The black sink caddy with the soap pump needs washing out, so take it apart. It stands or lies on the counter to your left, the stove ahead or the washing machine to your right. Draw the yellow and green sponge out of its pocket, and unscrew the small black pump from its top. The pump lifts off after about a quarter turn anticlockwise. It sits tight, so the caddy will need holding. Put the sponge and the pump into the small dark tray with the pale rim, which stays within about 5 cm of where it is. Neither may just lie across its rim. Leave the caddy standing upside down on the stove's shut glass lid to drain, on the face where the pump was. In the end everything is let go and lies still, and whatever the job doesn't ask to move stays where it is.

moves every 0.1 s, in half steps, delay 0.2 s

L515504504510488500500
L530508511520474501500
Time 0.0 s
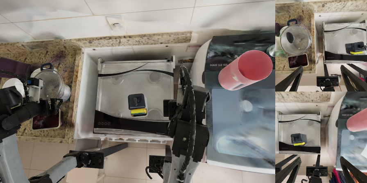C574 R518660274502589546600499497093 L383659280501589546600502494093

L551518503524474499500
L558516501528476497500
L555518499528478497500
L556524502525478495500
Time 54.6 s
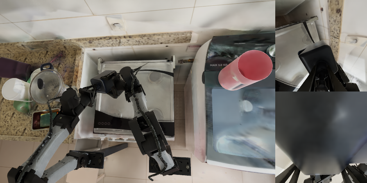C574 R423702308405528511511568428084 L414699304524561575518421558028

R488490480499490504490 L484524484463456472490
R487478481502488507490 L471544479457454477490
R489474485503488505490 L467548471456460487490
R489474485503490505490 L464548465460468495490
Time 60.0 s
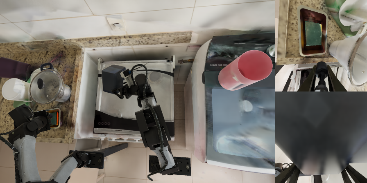C574 R436717306406526521534570563084 L346701265466590529486465593028

R524562483549486488490 L404516481475492524490
R524560483547486487490 L406518482475492524490
R522560482547486487490 L407520483474492522490
R521560481546486488490 L408522486474492522490
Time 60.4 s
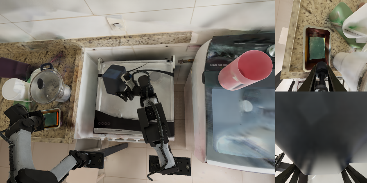C574 R439721306406525523532547582084 L333705263457589518485474595028

R522562479546486488490 L406524488471492523490
R523566478543486489490 L412528490472492521490
R523564478543488489490 L417532491472492518490
R518556478528490492490 L442520489479494513490
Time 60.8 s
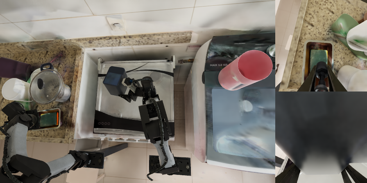C574 R442725306406523524528520594084 L320710263449586506484484597028

R516560477519492492490 L458516489481494510490
R515566479515492494490 L468514489484494507490
R515578479507496495490 L476512488488494505490
R512582479497498495490 L486512486490496502490
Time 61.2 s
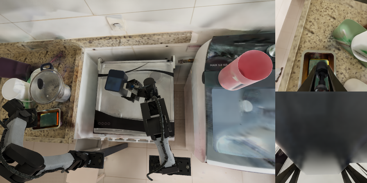C574 R444729306405521524524495597084 L311713264444583498484491598028

R509574479490498497490 L493508484492496501490
R507560482488500498490 L494506482492496501490
R507554485487500500490 L495506481492496501490
R506552487486500499490 L495506481492496501490
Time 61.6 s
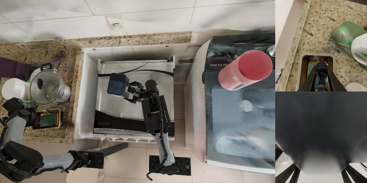C574 R445735305405521524522491597084 L310714265444582497484492598028

R506552487486500499490 L497508485492496501490
R506552484483500499490 L499508489493498499490
R507554482483500499490 L502508494
R507552482483500499490 L504504495
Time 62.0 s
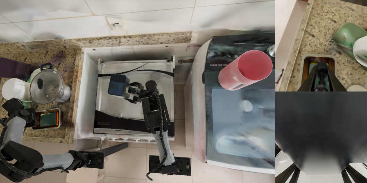C574 R445738305405521524522490597084 L309714263443582495482494598028

R507548482483500499490 L503502497
R507542482483500499490 L504502498
R507538482483500499490
R507538482483500499490
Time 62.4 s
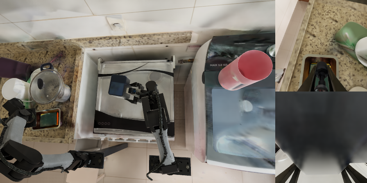C574 R445740305405521524522490597084 L309715263443582493482496598028

R507538482483500499490
R507538482482502500490
R506534484483502499490
R503524487487500500490
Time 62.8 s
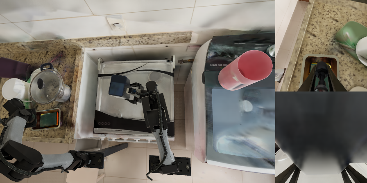C574 R445741305405522524522491597084 L309715262443582493482496598028

R502510491490500500490
R501506493492500501490
R501506493493500499490
R502506494
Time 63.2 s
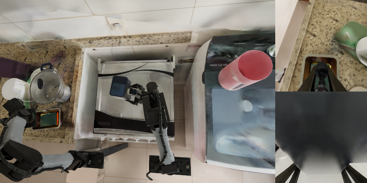C574 R446744304405523523522494597084 L309715262443582493482496598028

R502506494
R501504496
hold
hold
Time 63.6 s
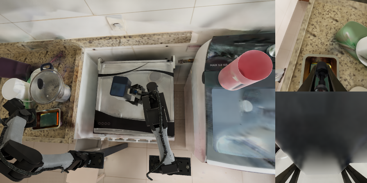C574 R446745303405524522522497597084 L309715262443582493482496598028

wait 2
L497508500
R499500502 L496518502503500503490
R500502500502500501514 L494532501
R500502500502500501510 L494546498
R501502498502500501508 L495552496500500500490
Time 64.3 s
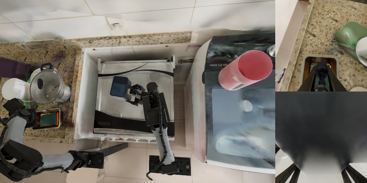C574 R446745303405524522522498597084 L309716262443582493482495598028

R506506499 L493548496
R518506497 L493540499
R530502491497502497500 L492534501
R549496488495502496500 L493528499
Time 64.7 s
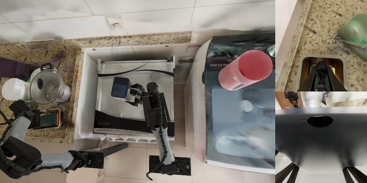C574 R446744302405522521521496598092 L310723262444582492482497598028

R557484487 L494528501
R560462490 L496522499500500500490
R557446487497500497500 L497522497
R549434488500500497500 L497518497
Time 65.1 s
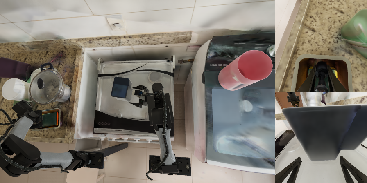C574 R455742300405522522522498598092 L310727262443582493482496598028

R541430487 L498516496
R523456488 L498516496498500499515
R510482488493500496500 L501516496498500499515
R502506488490500497500 L499516494498500499514
